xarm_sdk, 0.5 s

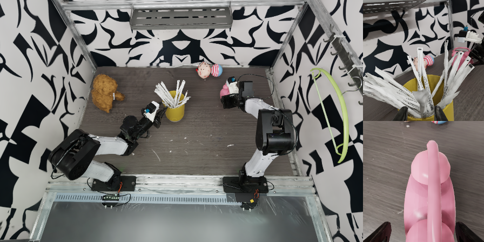R 433 -262 78, 64 22 -74, 31 -95 -1, 72. L 309 75 186, 77 -63 2, -62 -76 -21, 30. Camera -192 -35 917, 50 3 -86, 1 -100 -2
right.set_servo_cartesian([433.4, -261.6, 77.6, -179.0, -42.5, 17.5])
right.set_gripper_position(676)
left.set_servo_cartesian([308.8, 75.3, 186.4, -84.3, -77.9, -134.8])
left.set_gripper_position(282)

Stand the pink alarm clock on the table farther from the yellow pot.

right.set_servo_cartesian([448.3, -263.1, 72.2, -179.6, -43.8, 16.3])
right.set_gripper_position(642)
left.set_servo_cartesian([321.8, 59.4, 191.3, -77.2, -78.5, -142.8])
left.set_gripper_position(274)
